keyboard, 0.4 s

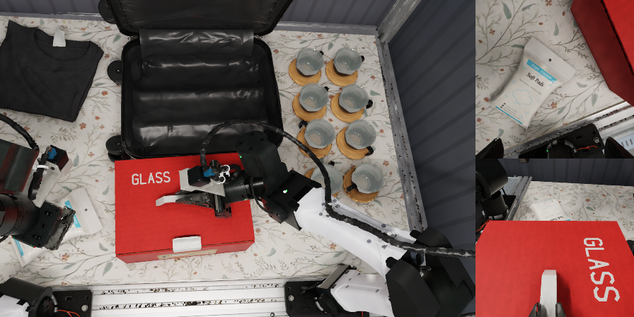R -22 723 192, -92 38 -12, -12 1 99, 12. L -249 681 142, 8 97 22, 93 0 -38, 79. Camera 886, 11 93 36, 99 -12 0

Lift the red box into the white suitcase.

R> d1 r55 s5 x12
